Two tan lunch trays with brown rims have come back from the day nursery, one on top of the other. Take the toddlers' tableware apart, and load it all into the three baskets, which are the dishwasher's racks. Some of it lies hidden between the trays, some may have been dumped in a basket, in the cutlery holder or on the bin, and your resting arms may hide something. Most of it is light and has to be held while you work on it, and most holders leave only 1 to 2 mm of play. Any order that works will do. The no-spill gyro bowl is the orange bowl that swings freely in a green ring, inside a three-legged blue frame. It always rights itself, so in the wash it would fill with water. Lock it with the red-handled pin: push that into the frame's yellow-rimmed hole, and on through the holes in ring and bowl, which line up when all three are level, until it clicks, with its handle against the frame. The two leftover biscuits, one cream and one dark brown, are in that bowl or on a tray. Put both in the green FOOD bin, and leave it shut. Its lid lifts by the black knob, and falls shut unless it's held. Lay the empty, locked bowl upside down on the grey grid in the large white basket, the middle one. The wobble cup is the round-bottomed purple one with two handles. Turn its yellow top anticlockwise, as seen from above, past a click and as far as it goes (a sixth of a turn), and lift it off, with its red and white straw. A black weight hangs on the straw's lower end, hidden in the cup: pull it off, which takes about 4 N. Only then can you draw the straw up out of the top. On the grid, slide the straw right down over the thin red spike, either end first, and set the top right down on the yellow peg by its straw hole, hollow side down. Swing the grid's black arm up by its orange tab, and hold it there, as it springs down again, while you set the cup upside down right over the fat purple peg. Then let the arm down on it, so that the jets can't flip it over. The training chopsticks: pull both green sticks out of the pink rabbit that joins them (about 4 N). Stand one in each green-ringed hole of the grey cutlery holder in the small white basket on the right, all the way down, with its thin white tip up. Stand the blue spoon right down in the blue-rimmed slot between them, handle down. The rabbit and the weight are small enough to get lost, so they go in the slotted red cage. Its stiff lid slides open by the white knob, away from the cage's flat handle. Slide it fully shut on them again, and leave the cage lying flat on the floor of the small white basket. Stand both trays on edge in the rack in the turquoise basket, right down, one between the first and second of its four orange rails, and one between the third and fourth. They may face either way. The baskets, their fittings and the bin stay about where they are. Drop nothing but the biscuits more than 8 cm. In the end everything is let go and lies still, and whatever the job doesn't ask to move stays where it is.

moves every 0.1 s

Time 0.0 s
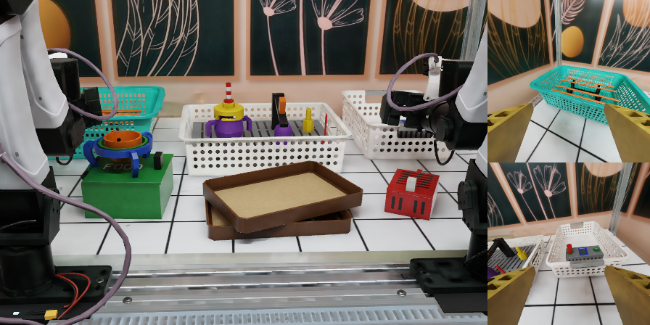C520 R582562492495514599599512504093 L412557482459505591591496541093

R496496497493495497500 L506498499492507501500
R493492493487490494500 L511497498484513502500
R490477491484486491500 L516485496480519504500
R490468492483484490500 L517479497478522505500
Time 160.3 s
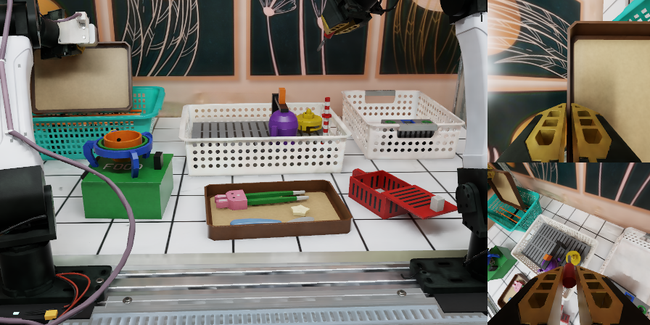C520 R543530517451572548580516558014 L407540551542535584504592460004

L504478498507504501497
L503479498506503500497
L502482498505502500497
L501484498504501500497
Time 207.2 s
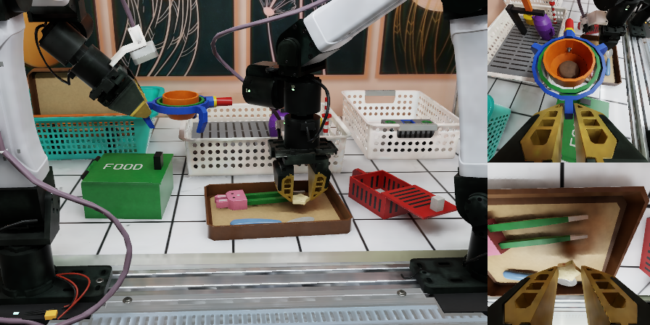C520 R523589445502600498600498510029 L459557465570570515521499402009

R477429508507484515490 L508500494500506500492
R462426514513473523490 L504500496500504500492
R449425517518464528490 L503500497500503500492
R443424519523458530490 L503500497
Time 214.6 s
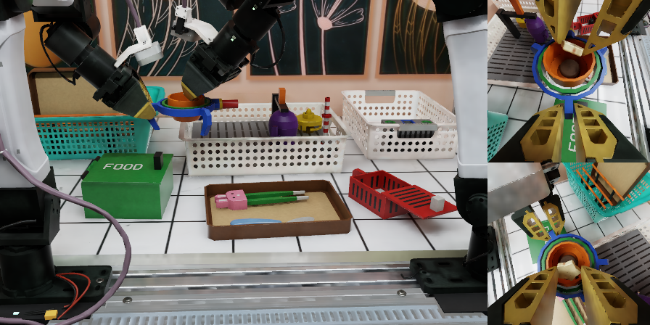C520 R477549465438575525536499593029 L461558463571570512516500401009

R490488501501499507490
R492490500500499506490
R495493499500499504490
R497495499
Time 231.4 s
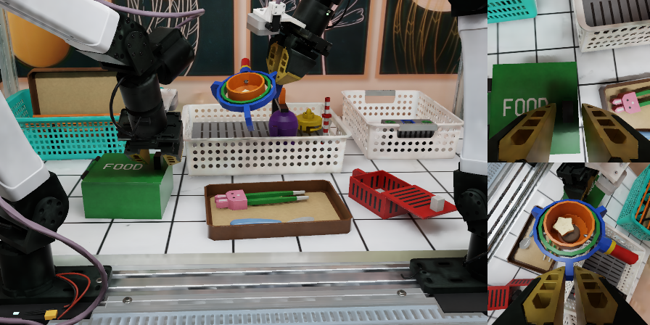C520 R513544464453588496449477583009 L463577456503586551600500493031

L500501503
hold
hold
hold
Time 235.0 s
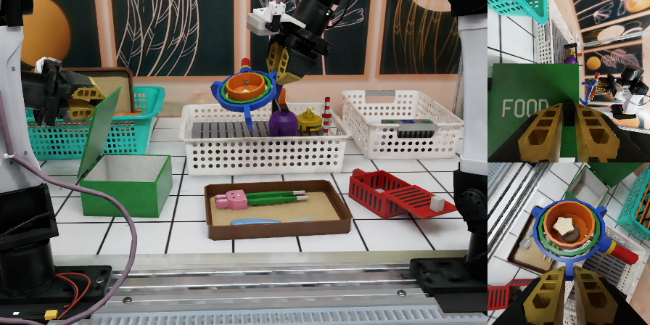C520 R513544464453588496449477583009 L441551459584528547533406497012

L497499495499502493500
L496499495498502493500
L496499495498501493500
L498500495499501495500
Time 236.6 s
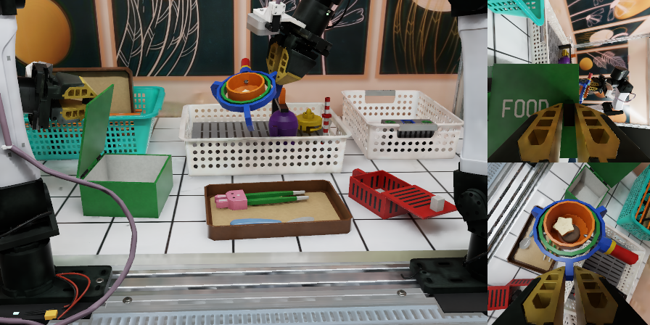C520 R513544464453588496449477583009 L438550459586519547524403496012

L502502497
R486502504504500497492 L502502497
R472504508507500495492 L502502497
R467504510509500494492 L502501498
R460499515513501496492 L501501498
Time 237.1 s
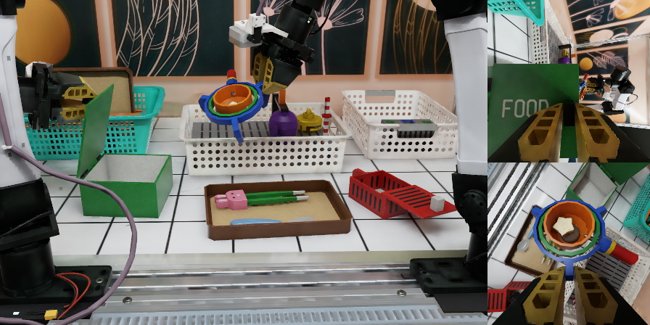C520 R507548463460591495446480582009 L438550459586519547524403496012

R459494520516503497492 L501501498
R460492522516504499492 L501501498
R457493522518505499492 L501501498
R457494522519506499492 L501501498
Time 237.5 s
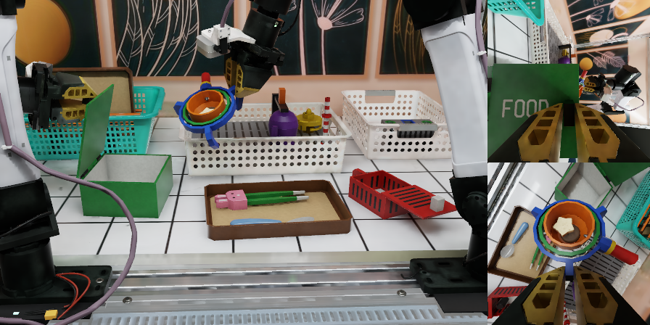C520 R495550465465594505445475580009 L438550459586519547524403496012

R459493522519506500492 L501501498
R456492522520507501492 L501501498
R455491524522509502492 L501501498
R458489524521508503492 L501501498
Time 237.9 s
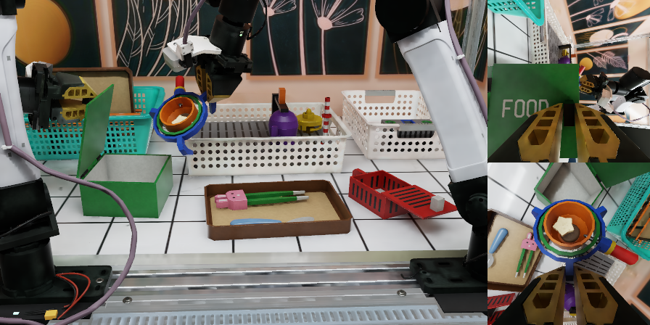C520 R483553467470593519446467577009 L438550459586519547524403496012

R467484519524507501492 L501501498
R477477517526506499492 L501501498
R484470513529505497492 L501501498
R486467512531504496492 L501501498
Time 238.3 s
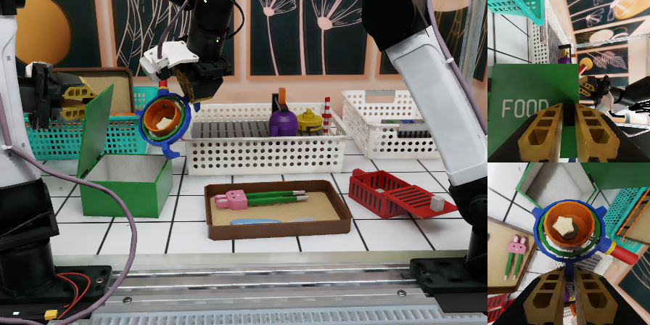C520 R477552467476590535444458571009 L438550459586519547524403496012

R489468511532504495492 L501501498
R490467510533504494492 L501501498
R490467510533504494492 L501501498
R491467509533503494492 L501501498
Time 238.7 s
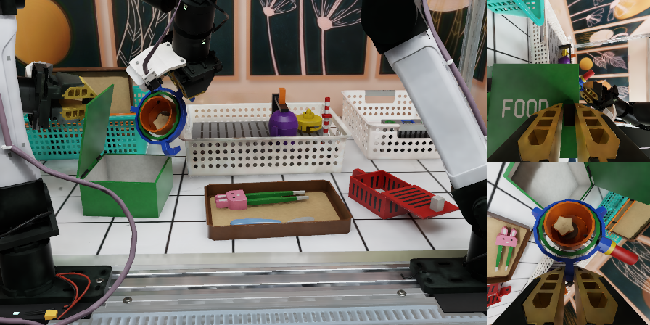C520 R475549464483584552439449561009 L438550459586519547524403496012

R491468508534503493492 L502501498
R491470507534503493492 L502501498
R492473505534503492492 L501501498
R493477503534504491492 L501501498
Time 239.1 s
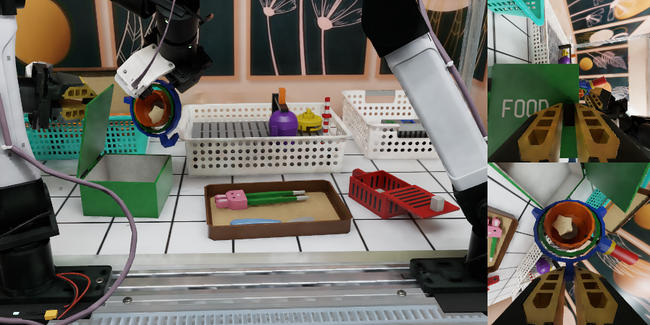C520 R472544462488570571433441546009 L438550459586519547524403496012

R493479502534504490492 L501501498
R493478501534504490492 L501501498
R493478499534504491492 L501501498
R494476498534504491492 L501501498
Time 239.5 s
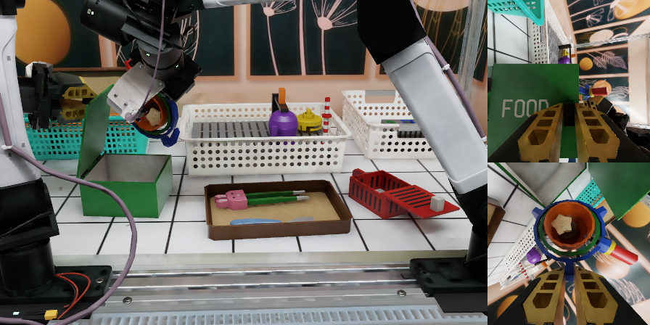C520 R469543458494550586424441529009 L438550459586519547524403496012

R494477498533505493492 L501501498
R495477498531505494492 L501501498
R498477501525505497492 L501501498
R499478500522505498492 L501501498
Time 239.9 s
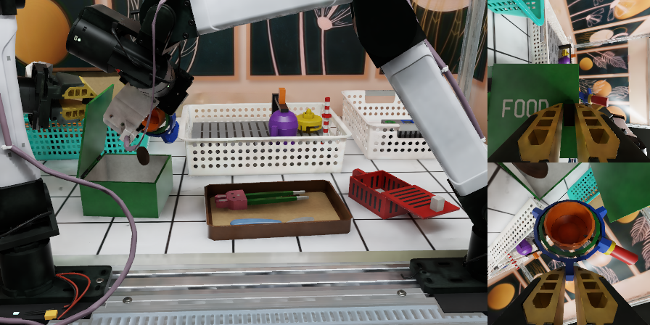C520 R467543456496534594419444517009 L438550459586519547524403496012

R499477500521505498492 L501501498
R498478497521505498492 L501501498
R498479495521505498492 L501500498
R499479494521505498492 L501501498
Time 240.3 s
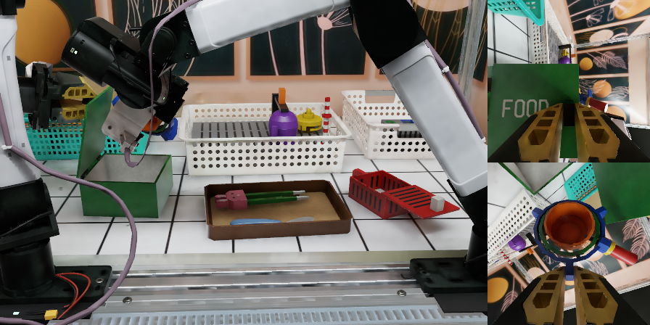C520 R466544455496523597415447509009 L438550459586519547524403496012

R501479494520505499492 L501501498
R503474496517506502492 L501501498
R505464498513507506492 L502501498
R506457499511508510492 L502501498
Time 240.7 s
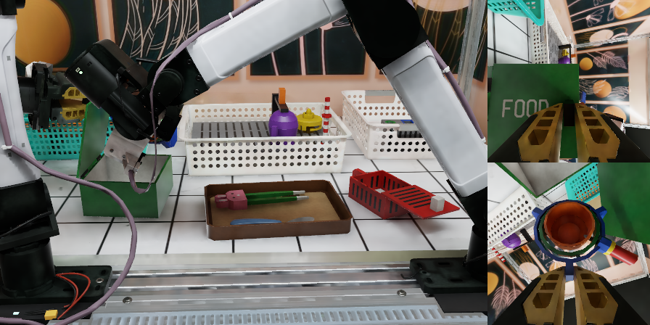C520 R464549454495515599411454503009 L438550459586519547524403496012

R508460499509508510492 L501501498
R509463499508507509492 L501501498
R509464499507507509492 L501501498
R508467498507506508492 L501501498
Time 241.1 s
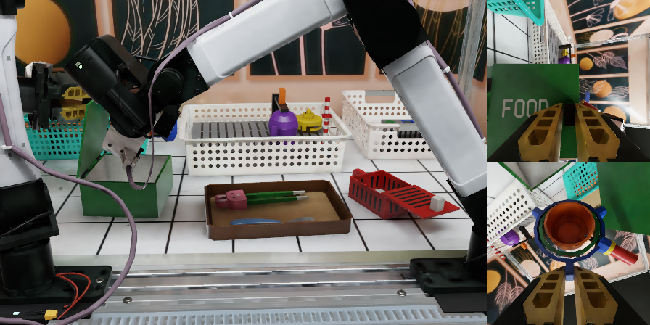C520 R464545454498511599413452503009 L438550459586519547524403496012

R508471499505505507492 L501501498
R506477499504504506492 L501501498
R504487500502503503492 L501501498
R502497501 L501501498
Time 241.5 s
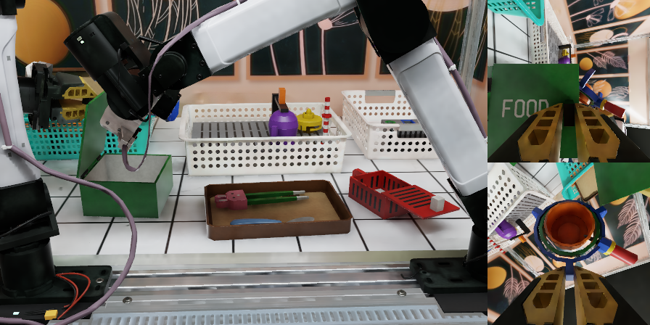C520 R466537454501506600416445504009 L438550459586519547524403496012

R500504500 L501501498
R500508500 L501501498
R500508500 L501501498
R499507500 L501501498
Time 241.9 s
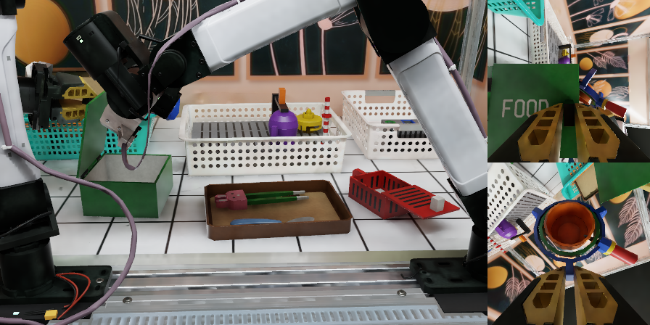C520 R466537454502506600417445505009 L438550459586519547524403496012

R499506500 L501501498
R498506500 L501501498
R498505500 L501501498
R498504500 L502501498
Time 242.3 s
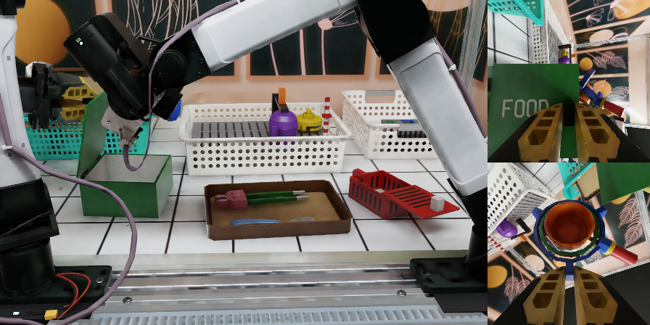C520 R467537454502506600416446505009 L438550459586519547524403496012

R498504500 L501501498
R498504500 L501501498
R498504500 L501501498
R498504500 L501501498
R498504500 L501501498
R498504500 L501501498
R498503500 L501501498
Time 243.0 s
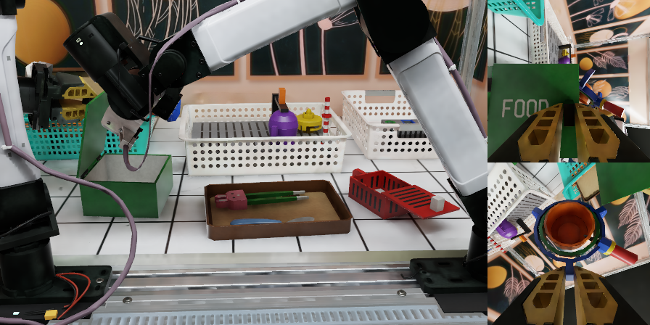C520 R466538454502506600416446505009 L438550459586519547524403496012

R498503501 L501501498
R499503501 L501501498
R499503500 L502501498
R502504503497500501492 L502501498
R504505506493500502492 L501501498
R506505510486500505492 L501501498
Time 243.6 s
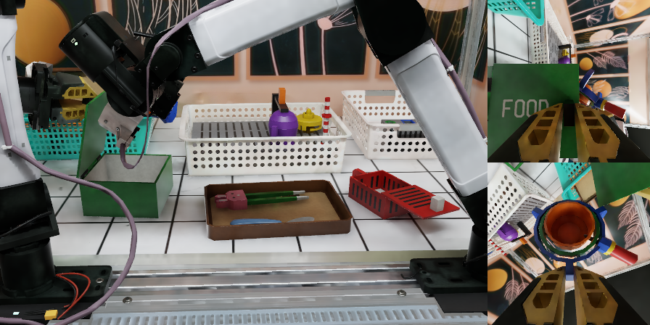C520 R465537454499510599418444505009 L438550459586519547524403496012

R510506512481500507492 L501501498
R515510518474501509492 L501501498
R520515522470501509492 L501501498
R520519523466501510492 L501501498
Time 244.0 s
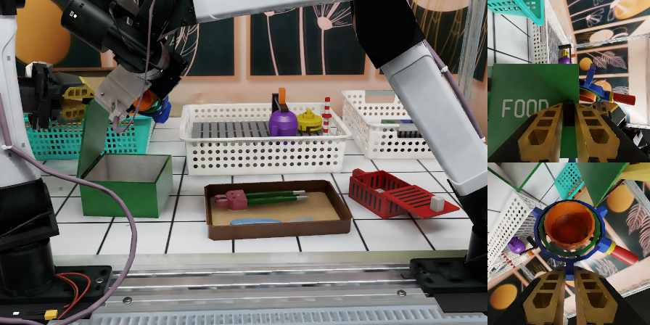C520 R466536457495529596425436516009 L438550459586519547524403496012

R519521520463500512492 L501501498
R518520518457499517492 L501501498
R517517517452499521492 L501501498
R528511511448497522492 L501501498
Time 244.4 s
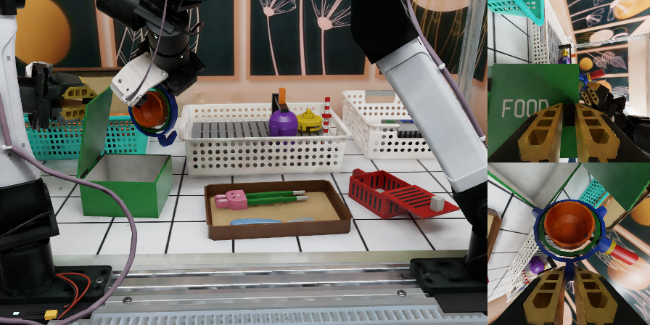C520 R470545466491563577433439542009 L438550459586519547524403496012

R537502504447495522492 L501501498
R557492489448491520492 L501501498
R571487476449488519492 L501501498
R578486467452488521492 L501501498
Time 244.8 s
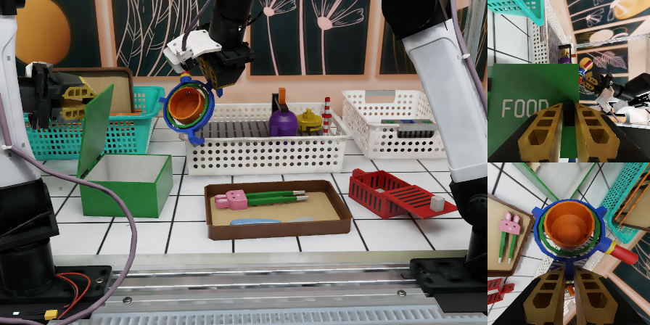C520 R491547472477591535444458572009 L438550459586519547524403496012

R576486464455490523492 L502501498
R560489465464492522492 L502501498
R545490467471494521492 L501501498
R521491469481494516492 L501501498
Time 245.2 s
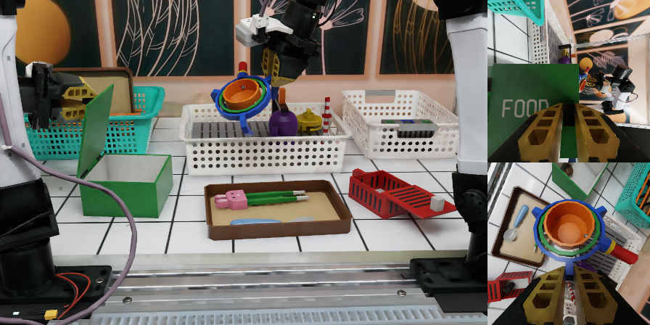C520 R513547470462592506452475584009 L438550459586519547524403496012

R505490472488493513492 L501501498
R498488476493493510492 L501501498
R498489479494495508492 L501501498
R500489481495496507492 L501501498
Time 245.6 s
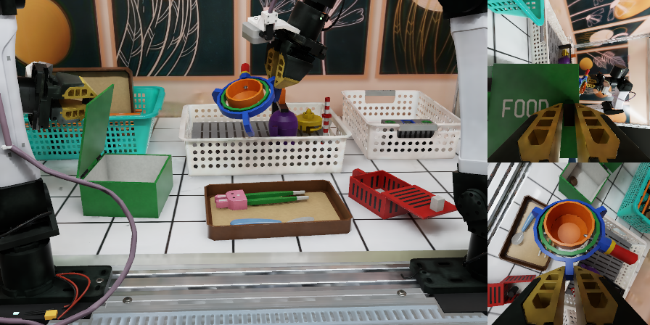C520 R513547468458591500451477584009 L438550459586519547524403496012

R500489482496496507492 L501501498
R500490485497497506492 L501501498
R499493489497498504492 L501501498
R499498494497499502492 L501501498
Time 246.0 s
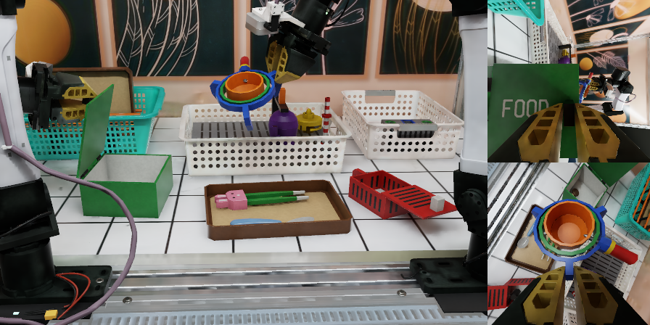C520 R513543464453588498450475583009 L438550459586519547524403496012

R500502498 L501501498
R500503500 L501501498
R501503501 L501501498
R501503502 L501501498
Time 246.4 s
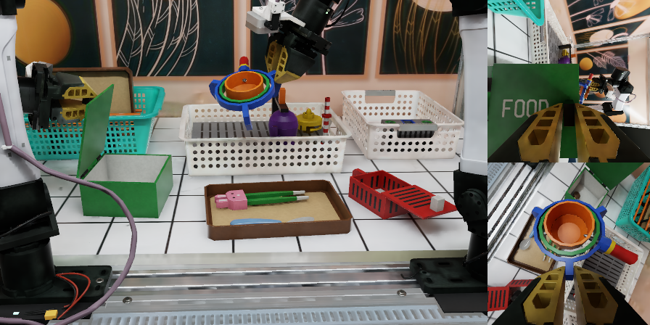C520 R513543463452588496449477583009 L438550459586519547524403496012

R501503502 L501501498
R501503502 L502501498
R500503502 L502501498
R500503502 L501501498
R500503501 L501501498
R500502501 L501501498
R500502501 L501501498
R500502501 L501501498
R500502501 L501501498
R500502501 L501501498
R500502501 L501501498
L501500498
L501501498
L501501498
L501501498
L505502499498500503500
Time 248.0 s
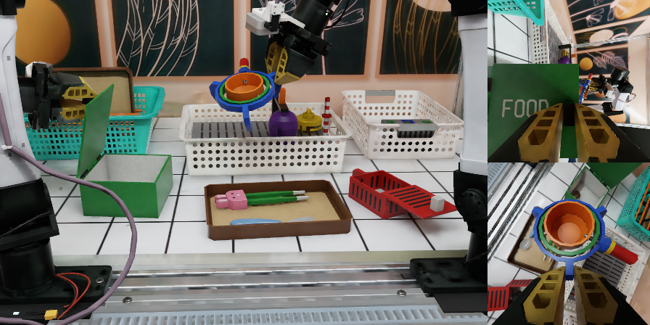C520 R513544463453588495449477583009 L438550459586519547524403496012

L509503499498501507500
L511504498499500510500
L513504498499500512500
L511505500498499512500
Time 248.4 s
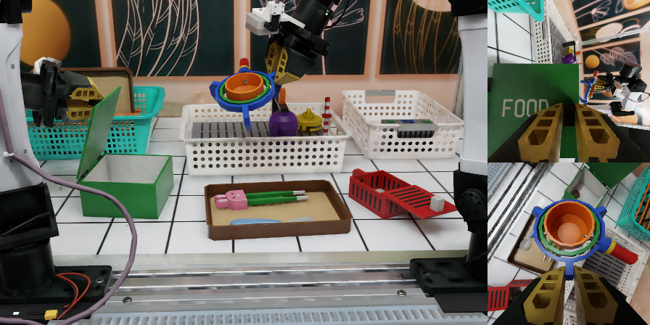C520 R513544463453588495449477583009 L441551458585527546533406495012

L510506502498499511500
L510506503498498511500
L509505502499498511500
L509506502500497511500
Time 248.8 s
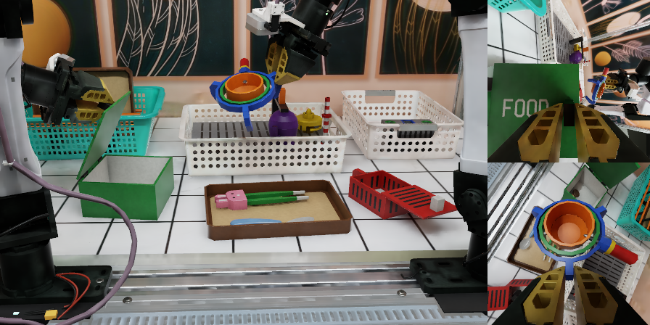C520 R513544463453588496449477583009 L445552457580539545546411495012

L509505502500497511500
L509505502500497511500
L508506503500497510500
L508505503500497510500
